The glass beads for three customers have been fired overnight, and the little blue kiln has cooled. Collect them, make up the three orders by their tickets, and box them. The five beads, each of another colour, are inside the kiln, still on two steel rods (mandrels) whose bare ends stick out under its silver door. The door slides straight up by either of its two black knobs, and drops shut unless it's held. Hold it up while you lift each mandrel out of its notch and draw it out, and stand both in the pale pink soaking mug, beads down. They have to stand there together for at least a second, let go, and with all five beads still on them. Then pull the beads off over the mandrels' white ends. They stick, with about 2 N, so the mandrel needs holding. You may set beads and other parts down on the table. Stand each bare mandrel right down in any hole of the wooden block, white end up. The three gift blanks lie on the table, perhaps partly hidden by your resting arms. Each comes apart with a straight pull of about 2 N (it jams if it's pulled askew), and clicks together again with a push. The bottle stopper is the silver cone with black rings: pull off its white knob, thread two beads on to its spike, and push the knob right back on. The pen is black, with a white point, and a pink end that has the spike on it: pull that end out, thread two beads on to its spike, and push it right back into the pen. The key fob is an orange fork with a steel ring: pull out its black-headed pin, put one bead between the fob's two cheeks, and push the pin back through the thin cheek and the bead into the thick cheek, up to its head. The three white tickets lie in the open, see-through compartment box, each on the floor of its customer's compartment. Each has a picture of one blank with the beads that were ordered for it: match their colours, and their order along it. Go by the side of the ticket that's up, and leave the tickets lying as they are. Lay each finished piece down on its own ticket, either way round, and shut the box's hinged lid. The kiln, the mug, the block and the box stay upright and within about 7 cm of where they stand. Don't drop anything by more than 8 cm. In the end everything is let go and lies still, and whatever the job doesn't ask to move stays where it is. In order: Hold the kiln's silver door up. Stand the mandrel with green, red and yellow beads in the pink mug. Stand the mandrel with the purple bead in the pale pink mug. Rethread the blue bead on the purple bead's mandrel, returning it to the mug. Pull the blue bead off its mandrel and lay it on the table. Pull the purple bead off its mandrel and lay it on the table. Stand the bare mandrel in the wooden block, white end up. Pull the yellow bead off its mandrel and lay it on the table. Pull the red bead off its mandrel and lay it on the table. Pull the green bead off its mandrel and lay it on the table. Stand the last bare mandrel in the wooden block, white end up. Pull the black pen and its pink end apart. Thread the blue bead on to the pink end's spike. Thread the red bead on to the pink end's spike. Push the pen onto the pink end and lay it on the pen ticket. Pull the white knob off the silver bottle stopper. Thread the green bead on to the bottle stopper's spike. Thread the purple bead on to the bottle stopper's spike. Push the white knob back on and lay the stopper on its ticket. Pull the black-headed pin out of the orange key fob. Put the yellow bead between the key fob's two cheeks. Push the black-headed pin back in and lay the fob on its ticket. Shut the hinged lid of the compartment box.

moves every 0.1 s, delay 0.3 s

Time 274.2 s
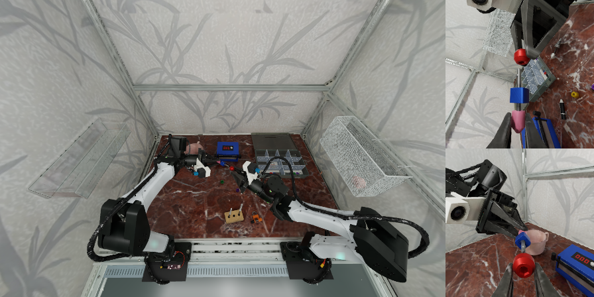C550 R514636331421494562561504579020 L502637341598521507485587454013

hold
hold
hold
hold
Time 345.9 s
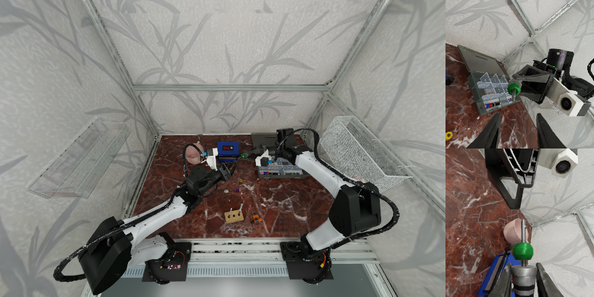C550 R532637350404526507482417553024 L519642338576518563553427457049

L497584490476502550500
L493579490476501551500
L490570488477501552500
L488562488477501553500
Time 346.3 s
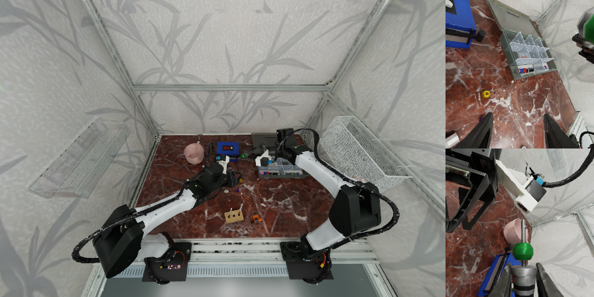C550 R532637350404526507482417553024 L525662337565556551575443466053

L483553487479501550500
L478547486481500548500
L468543484485499537500
L464539485490498527500
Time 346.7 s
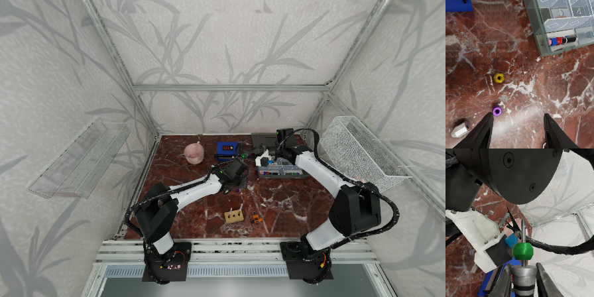C550 R532637350404526507482417553024 L535680337534588533592476468053

R496501496 L466535486493498519500
R497501497 L471532490496498514500
R499501498 L473531492496497512500
L475530493497497511500
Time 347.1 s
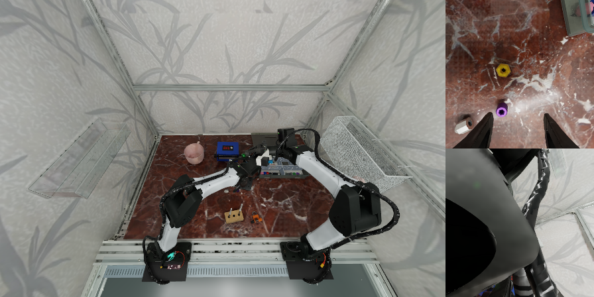C550 R532636351404526508482417552024 L533687335518595526594491468053

R502501500 L477526495497497510500
R502501500 L478524495498497509500
R502501500 L477524494497497509500
R502500500 L477524494497497510500
